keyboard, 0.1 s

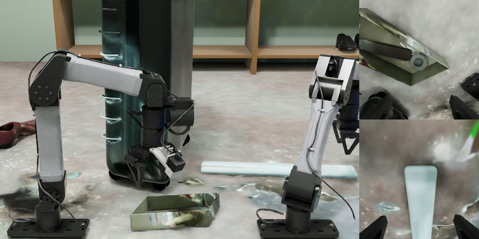R 532 557 1359, -1 100 -1, -9 -1 -100, 92. L -72 530 1066, -3 100 -1, -77 -3 -64, 79. Camera 663, 0 33 94, 100 0 0

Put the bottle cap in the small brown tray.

L> a1
